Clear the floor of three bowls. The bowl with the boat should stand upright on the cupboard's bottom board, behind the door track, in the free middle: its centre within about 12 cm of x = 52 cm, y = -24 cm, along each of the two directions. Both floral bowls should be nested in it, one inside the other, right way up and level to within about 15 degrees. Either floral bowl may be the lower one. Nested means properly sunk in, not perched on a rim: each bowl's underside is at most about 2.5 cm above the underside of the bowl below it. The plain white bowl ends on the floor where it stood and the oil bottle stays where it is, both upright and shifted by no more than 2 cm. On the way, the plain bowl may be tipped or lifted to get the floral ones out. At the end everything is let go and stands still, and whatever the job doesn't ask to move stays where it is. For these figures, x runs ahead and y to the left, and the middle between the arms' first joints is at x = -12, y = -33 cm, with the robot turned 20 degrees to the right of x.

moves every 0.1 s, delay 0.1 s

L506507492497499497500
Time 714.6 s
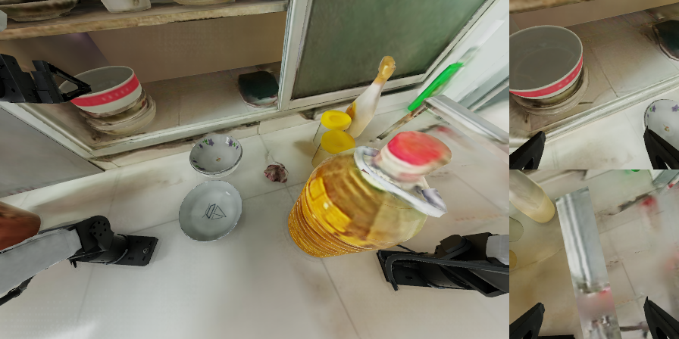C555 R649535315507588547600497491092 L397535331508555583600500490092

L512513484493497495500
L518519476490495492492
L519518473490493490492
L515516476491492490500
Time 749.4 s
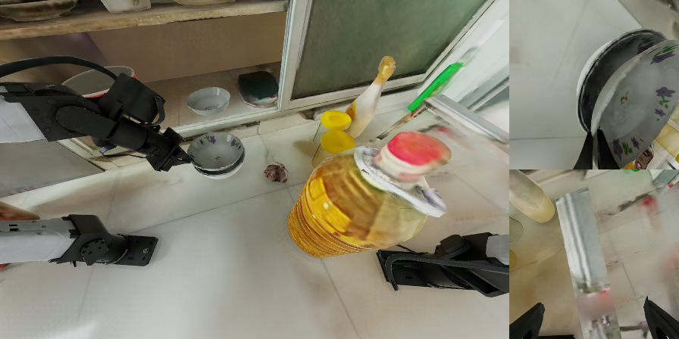C555 R649535315507588547600497491092 L448585319532590531563455564003

hold
hold
hold
hold
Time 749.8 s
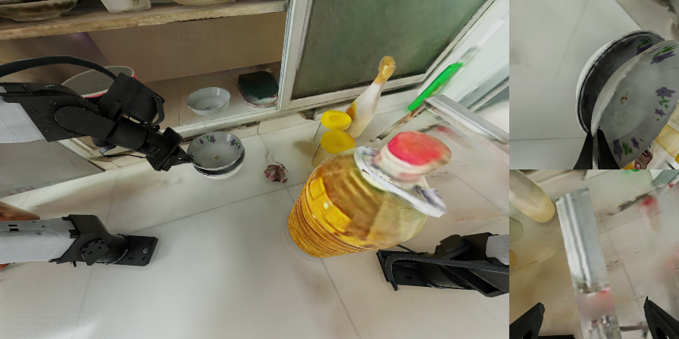C555 R649535315507588547600497491092 L447585319531589532562455564003

hold
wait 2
L499487499501500498498
L497475497502500497498
L499456503504498496498
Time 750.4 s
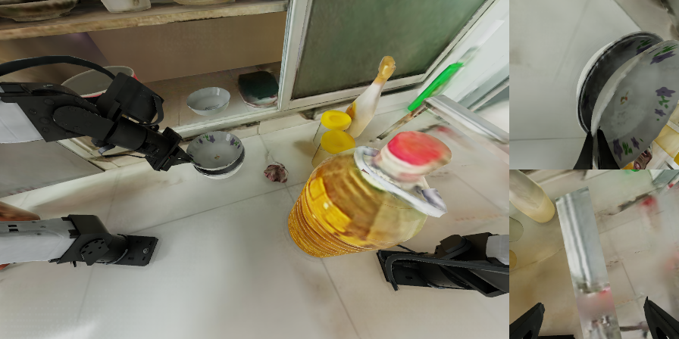C555 R649535315507588547600497491092 L446584317531590532562456565003

L504439513507496493498
L513430531511492491498
L516431539512488491498
L517449543509486494498
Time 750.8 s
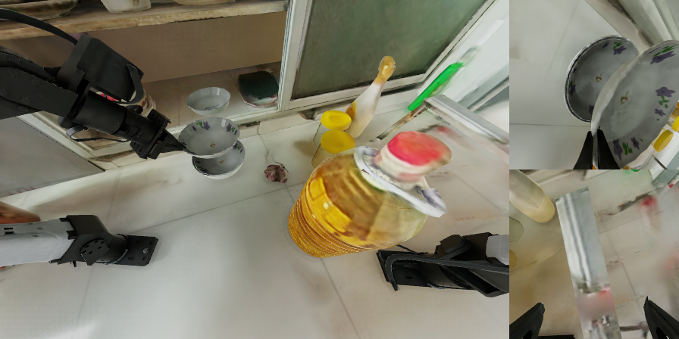C555 R649535315507588547600497491092 L448569321534586539557449564003

L517469543505484497498
L515483539503485499498
L517486541504483499498
L521484544506483498498
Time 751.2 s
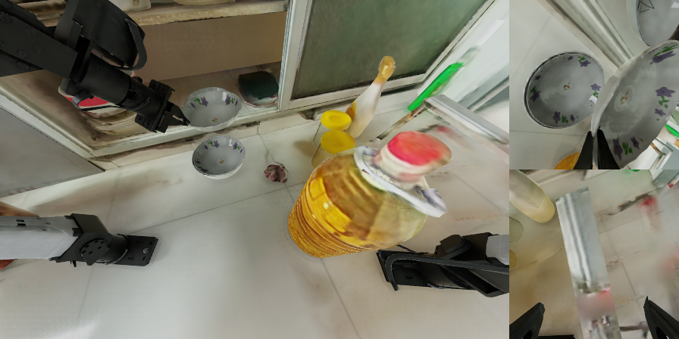C555 R649535315507588547600497491092 L452561333530583548545444570003

L521484542507484497498
L520486542507483498498
L519487543507482499498
L518486540507484499498
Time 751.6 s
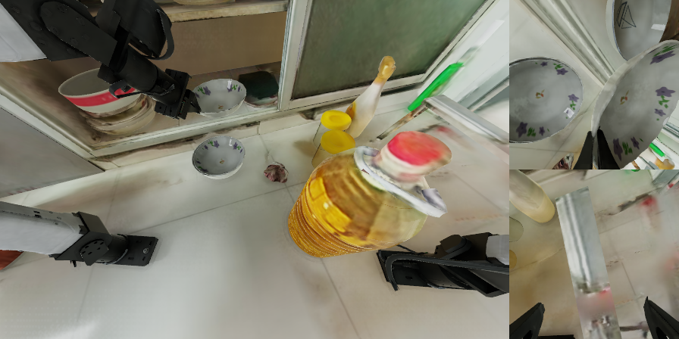C555 R649535315507588547600497491092 L458559345523580555533441573003

L518486541507483499498
L518486543508481499498
L516487538508483499498
L496492533506483500498
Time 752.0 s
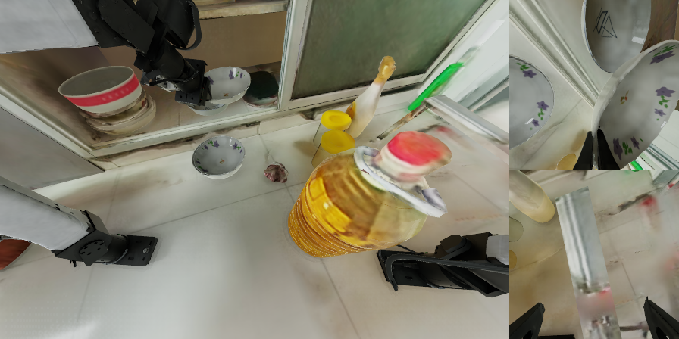C555 R649535315507588547600497491092 L464558357515577562520437575003

L479493532506484501498
L475491530506486501498
L469494534505486502498
L470496534505487502498
